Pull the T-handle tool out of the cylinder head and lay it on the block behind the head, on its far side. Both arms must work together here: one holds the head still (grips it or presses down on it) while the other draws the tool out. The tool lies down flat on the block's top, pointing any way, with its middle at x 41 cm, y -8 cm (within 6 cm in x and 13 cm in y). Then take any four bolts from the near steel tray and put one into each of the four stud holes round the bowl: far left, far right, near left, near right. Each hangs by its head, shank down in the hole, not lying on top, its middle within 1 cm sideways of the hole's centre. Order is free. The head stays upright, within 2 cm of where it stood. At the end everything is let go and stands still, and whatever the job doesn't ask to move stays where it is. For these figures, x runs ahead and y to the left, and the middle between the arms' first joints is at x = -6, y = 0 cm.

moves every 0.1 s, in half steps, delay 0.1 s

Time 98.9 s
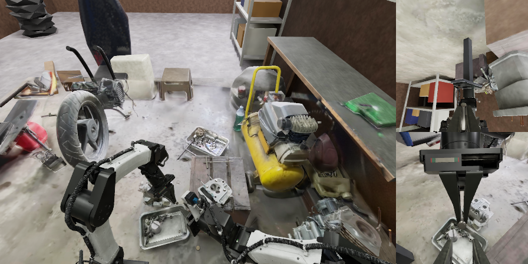C545 R485667319427535558563502578021 L477675325552574458563500578005

R494500506
R495502504
R497500503
hold
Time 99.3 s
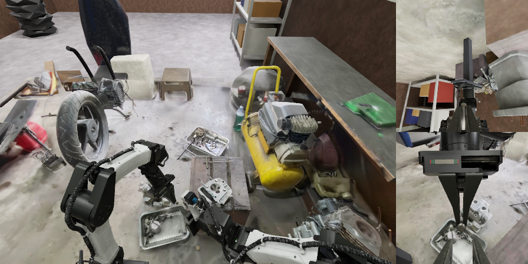C545 R485667319427534559563501578021 L477675325552574458563500578005

hold
hold
hold
hold
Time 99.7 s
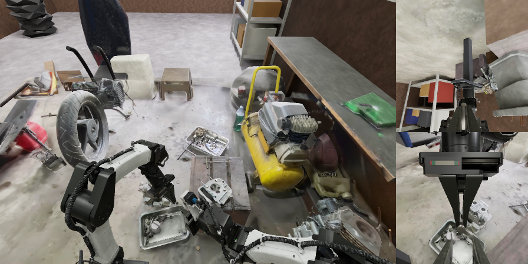C545 R485667320427533559563500578021 L477675325552574458563500578005

R492506507
R485508511501498502500
R480508515
R483494512
R482482515503498508500
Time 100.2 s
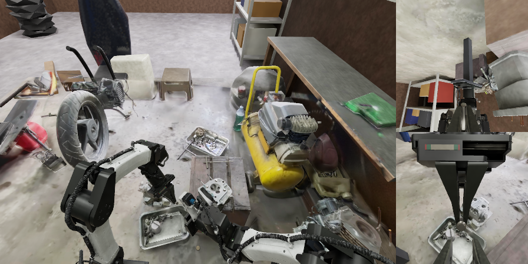C545 R484671320428536559563499578021 L477675325552574458563500578005

R480478515503498509500
R477482518503496508500
R477486518502496506500
R479484518502496506500
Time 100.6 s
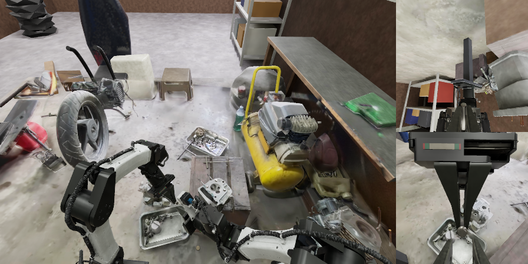C545 R482672321427536559563499578021 L477675325552574458563500578005

R484480514503496508500
R487480511501496508500
R491480510500498506500
R492482509500498506500
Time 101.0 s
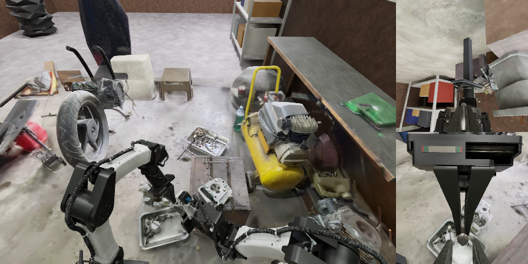C545 R481672322427535559562499578021 L477675325552574458563500578005

R492484509500498506500
R492484509
R492486507
R495490504
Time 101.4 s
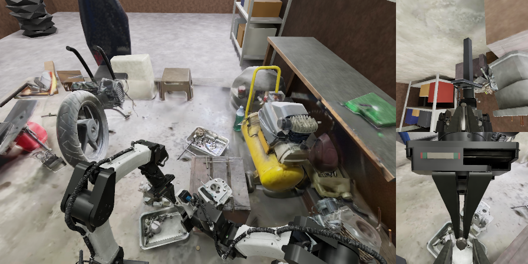C545 R480670323426533559562499578021 L477675325552574458563500578005

hold
hold
hold
hold
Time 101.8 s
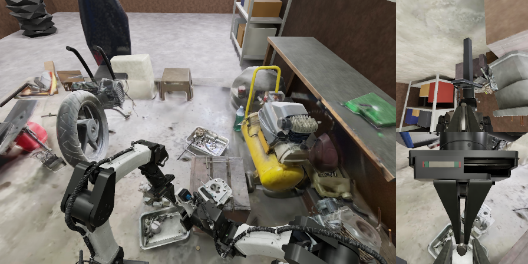C545 R479669323425532558561500579021 L477675325552574458563500578005

R500502500500500500495
R500502500500500500495
R500502500499500498491
R502502499499500498492
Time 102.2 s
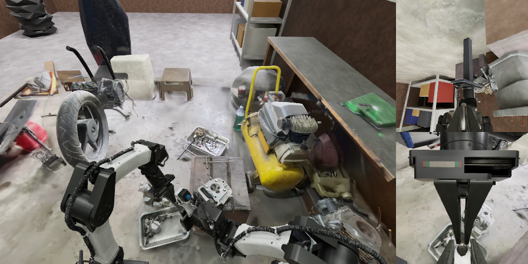C545 R479669323425532558561500579016 L477675325552574458563500578005

R502502499500500500493
R502502499500500500495
R502502499499500498495
R502502499500500500495
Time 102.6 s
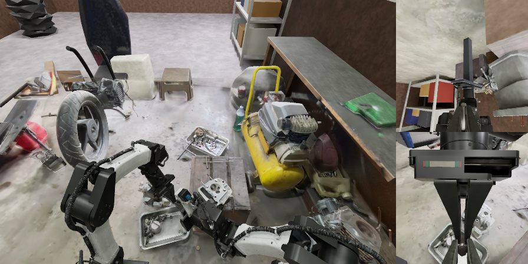C545 R479669323425532558561500579010 L477675325552574458563500578005

R502502499500500500506
R502502499
R502500499
R502502499
